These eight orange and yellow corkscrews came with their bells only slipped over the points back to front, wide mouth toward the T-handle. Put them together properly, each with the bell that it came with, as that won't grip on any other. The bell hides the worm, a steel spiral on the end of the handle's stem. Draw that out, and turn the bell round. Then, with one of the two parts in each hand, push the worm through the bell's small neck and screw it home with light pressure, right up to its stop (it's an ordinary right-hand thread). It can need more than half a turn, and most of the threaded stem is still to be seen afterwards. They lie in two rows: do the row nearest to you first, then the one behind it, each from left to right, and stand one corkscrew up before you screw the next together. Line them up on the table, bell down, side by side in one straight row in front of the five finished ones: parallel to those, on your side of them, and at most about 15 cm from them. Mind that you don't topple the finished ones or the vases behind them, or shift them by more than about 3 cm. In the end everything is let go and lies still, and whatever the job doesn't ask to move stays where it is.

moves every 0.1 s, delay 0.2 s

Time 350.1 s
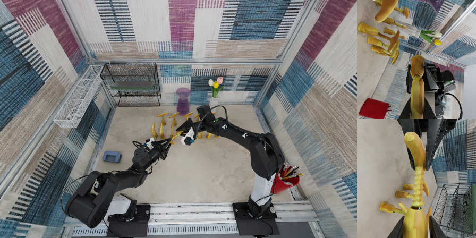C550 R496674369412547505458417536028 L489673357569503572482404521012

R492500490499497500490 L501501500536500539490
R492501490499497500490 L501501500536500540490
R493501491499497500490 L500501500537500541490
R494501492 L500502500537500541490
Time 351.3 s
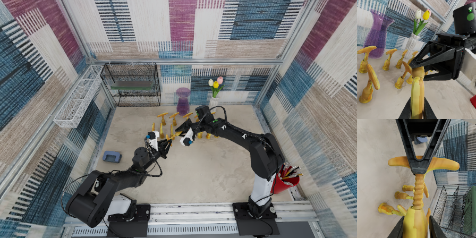C550 R495674368412547505457416534028 L488673357568504573570466437012

R497502492497497500490 L502500499539502542490
R497502491496497500490 L502500498540502543490
R500500500500500500490 L500500500500500500490
R500500500500500500490 L500500500500500500490
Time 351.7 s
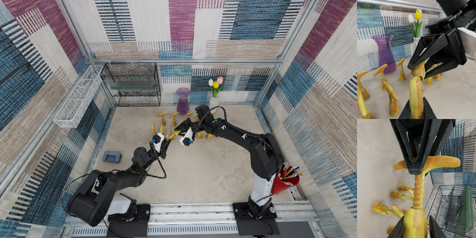C550 R494672369410544506459414529029 L487672358566502575575509434012

R501503500 L501502499497501498490
R500502500
R500502500
R496494498496498507490 L501501499500500500508
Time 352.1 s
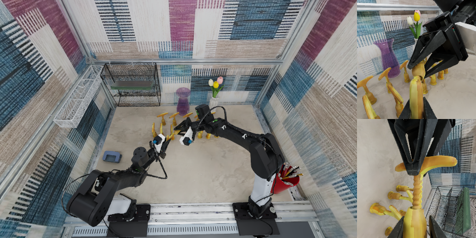C550 R494671369410544506459414530028 L487672358566502575575510434012

R492485497492496514490
R492489498483494523490
R493493499475491530490 L502502499
R496513498472492526490 L502505499
R499526498474493520490 L502507499497501501500
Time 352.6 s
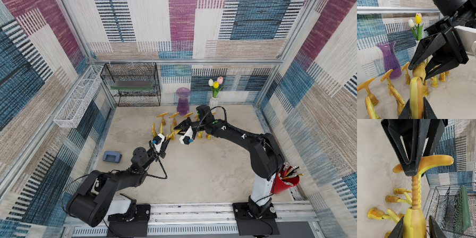C550 R493671369406533502471413540028 L486670358565499576576511435013

R501518498484495512490 L503506499
R502510499491496507490 L502503499
R502504500495498504490 L502499499501501499490
R503503501497498503490 L502499499
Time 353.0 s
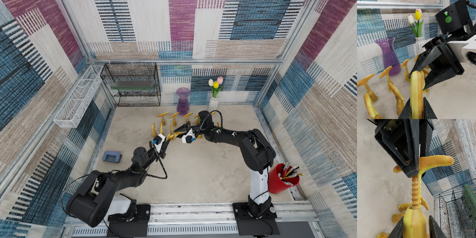C550 R492677368402518493482419556028 L487672358565503576575510435013

R503505501497498503490 L502500499
R503506501497498502490 L502501499
R503507501498498502490 L502502499
R503507500498498502517 L502502499
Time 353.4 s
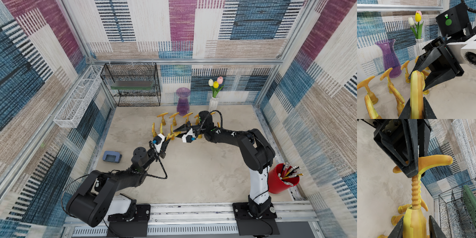C550 R492676368402516493483419556028 L487671359565501576575510435012

R503507501498498502517 L502502499
R503507501498498501515 L502502499
R506509511499504500500 L502503499
R507507516500507499500 L501503499
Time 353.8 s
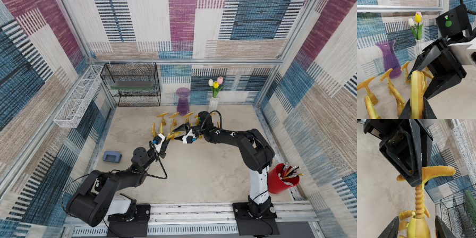C550 R491676364402513485480420557044 L487671358565501576575510435012

R506505514501506499500
R527504516496510496500 L499511500494500501490
R548503517490513493500 L497522501488498502490
R556503510481519489500 L497533502476495503490
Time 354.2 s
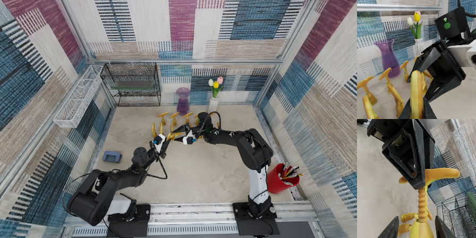C550 R491677365402513486481420557044 L487672358566502575575510434012

R551495503476523488500 L495538504466491503490
R548492491470529486500 L495535505456486504490
R550496486464534483500 L494536504448482506490
R563501484457543481500 L493539503441476510490
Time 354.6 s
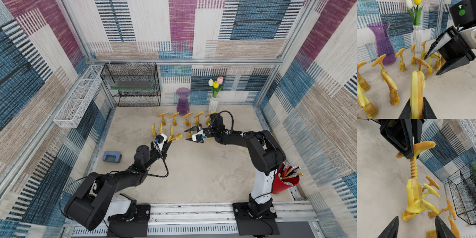C550 R510681368403524504488439578044 L489678359564520574576496435012

R573505485453549480500 L491544500436473514490
R582507480451555480500 L489546499437469520490
R586509476451559481500 L486547496438468526490
R588508473454561482500 L486542496446470530490
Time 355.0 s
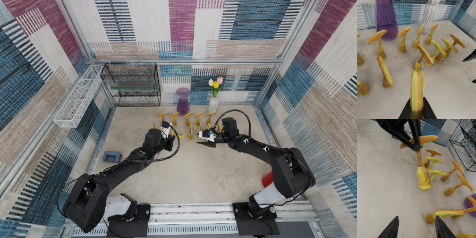C550 R529679362416546529520476595044 L494678367549558565587474458012

R590508471456563483500 L486534496453472532490
R587507471461562484500 L486530504463477530490
R584499474467561485500 L488527511471482528490
R577492477475555485500 L486525520480488521490
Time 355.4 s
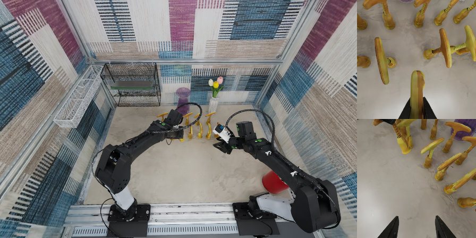C550 R554681355448573545570507571044 L501685376520589541598484489012

R572490479481551486500 L487522525487492515490
R561490481486543487500 L484518523491494511490
R553489483490537488500 L482515524494495509490
R539487489495526491500 L480516517495496508490
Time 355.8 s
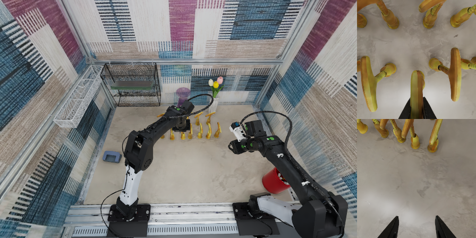C550 R575680350481588543597508525044 L505690387507594532600493497012

R529486494498518493500 L482518510496496507490
R518488496500511495500 L484520500495498507490
R511489498501506496500 L487521496496499507490
R508489499502503497500 L487519495496499507490
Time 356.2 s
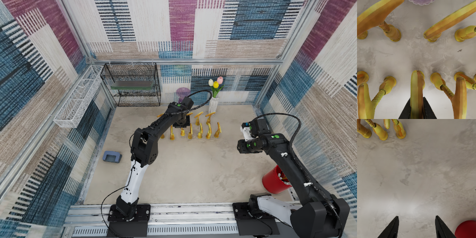C550 R583679347495592540600504503044 L504694394506595532600494501012

R506489500503501497500 L487521493495499507490
R506488501503501497500 L486517493495499507490
R505488501503501497500 L486516493495499507490
R504490501503500497500 L485515493495499507490
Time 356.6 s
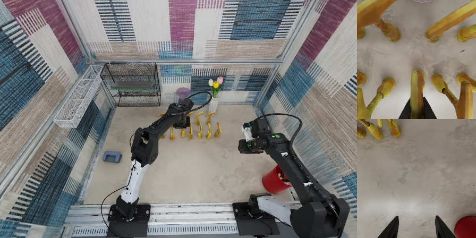C550 R584679347497592539600503500044 L504695394506595532600494500012

R503493500 L485515493495499507490
R502496498 L485515493495499507490
R501497499 L487513493495499507490
R500498500 L489509494496499505490
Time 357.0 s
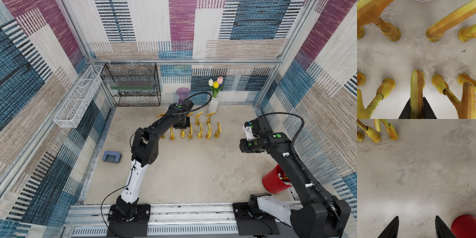C550 R585677347499591540600501499044 L504697394504595531600495501012

L491505495497499504490
L492505496497499504490
L492505496498499504490
L492505496498499504527
L494505497498500503527
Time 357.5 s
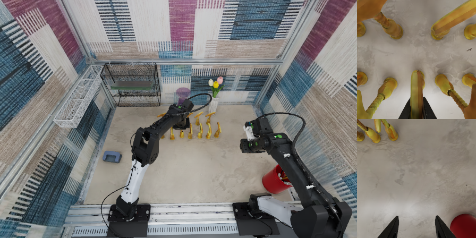C550 R585677347499591541600501500044 L503698393502595531600497501012

L497504497498500501521
L503498501
L506494503502500497500
L507493503502501497500
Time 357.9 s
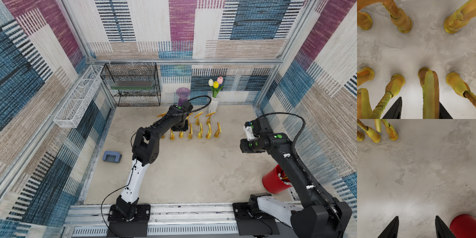C550 R585677347499591541600501500044 L499701391497596526600503502038

L503485496500500498500
L499478488497500500500
L503461489500499498500
L508446493505499495500
L504445479506499495500
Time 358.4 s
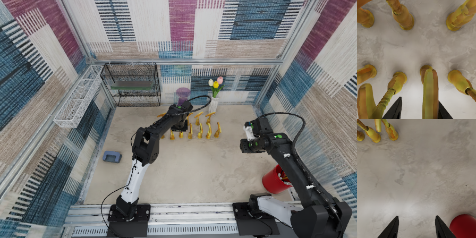C550 R585677347499591541600501500044 L498698390495597524600505502038

L498448461506500495500
L482451450505502497500
L471454452507502497500
L457459462508502497500
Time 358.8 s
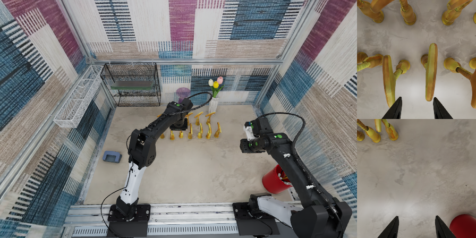C550 R585677347499591541600501500044 L497689383497597525600503501038

L448465466509502497500
L438471468509503497500
L434476466509503497500
L437483465509505497500
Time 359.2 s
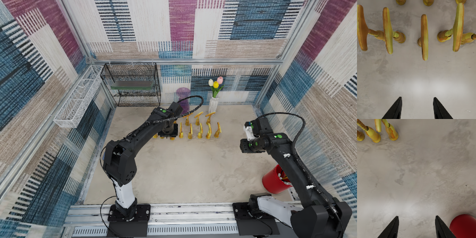C550 R585677347499591541600501500044 L478678365497596529600503500038

L441490465509506497500
L448497468508506497500
L454502472507505497500
L466502480507503497500
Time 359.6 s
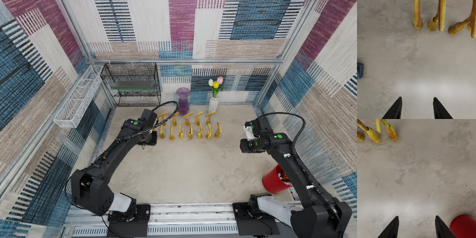C550 R585676347499591541600501500044 L454675352497594534600502502038

L475501487506501497500
L490497496506502497500
L499495502505503497500
L505494505505504497500
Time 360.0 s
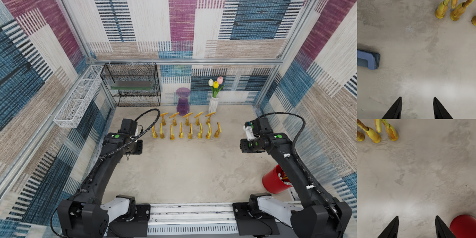C550 R585676347499591541600501500044 L442677345496593536600502504038

L505495505504503497500
L505495504504502498500
L504495504504501498500
L504495503504501498500
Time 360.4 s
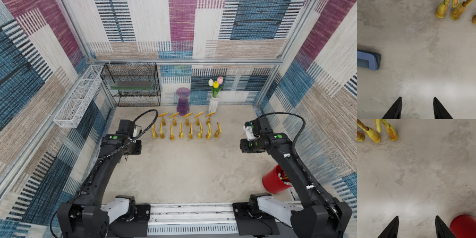C550 R585676347499591541600501500044 L442677345498593537600502502038

L503496502503501498500
L502498501
hold
hold
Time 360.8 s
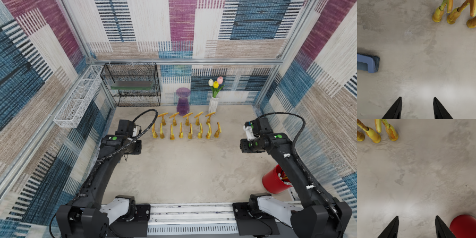C550 R585676347499591541600501500044 L443676346500592540600499501038

hold
hold
L507501510500497500500
L515502520500494500500
L531505535498494500500
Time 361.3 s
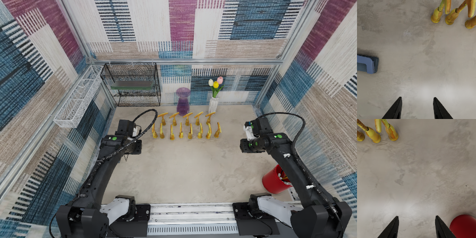C550 R585677347499591541600501500044 L443676346500592540600499501038

L543504547498495500500
L552503557497495501500
L556505560496495501500
L557506561495495502500
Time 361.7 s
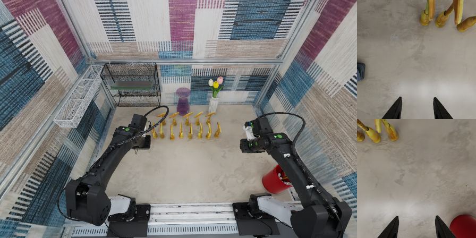C550 R585677347499591541600501500044 L457680357501594533600499500038

L556508556494495502500
L549510550496495502500
L543512545497496502500
L527514530497496503500
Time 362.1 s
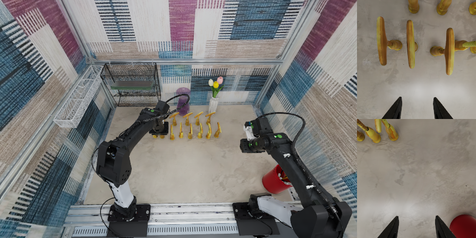C550 R585677347499591541600501500044 L479683379502595530600498499038

L515514520498497503500
L504511506497497504500
L500506501498497504500
L499503499499498503500
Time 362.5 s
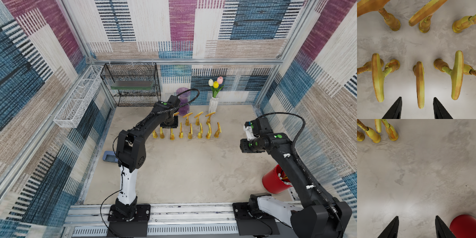C550 R585677347499591541600501500044 L486687388502596529600498500038

L499503498499498503500
L499503498499498503500
L499503498499498503500
L499503498499498503500
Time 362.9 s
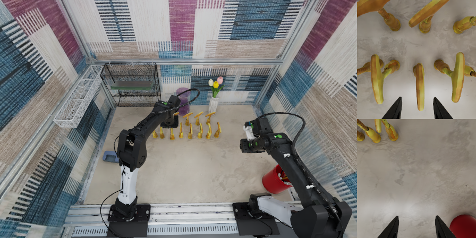C550 R585677347499591541600501500044 L486687388502596529600498501038

L499503499
L499502500
hold
hold
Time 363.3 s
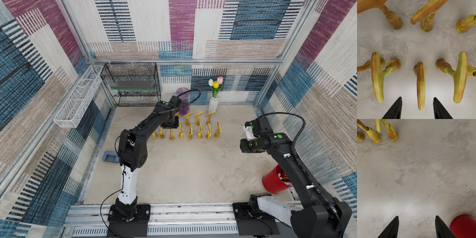C550 R585677347499591541600501500044 L486688388499596528600501502038

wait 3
L503505504501500499500
L506510507502500498500
L507519508
L507527506501501499500
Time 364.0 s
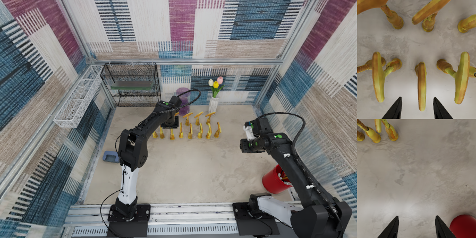C550 R585677347499591541600501500044 L486688388498596529600501503038

L504528503
L503525502
L502518501500501500500
L501515500499501500500
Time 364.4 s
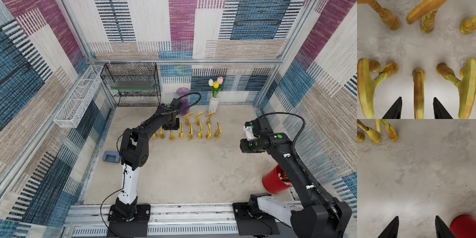C550 R585677347499591541600501500044 L487695389498596528600501503038

L501511500499501500463
L500510499499501500463
L500508498499501500484
L500508498499501500489
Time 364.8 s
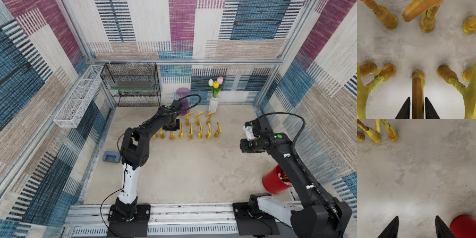C550 R585677347499591541600501500044 L488697390499596529600501503012

L500508498499501500489
L500508498499501500489
L500508498
L500508498
L499507497
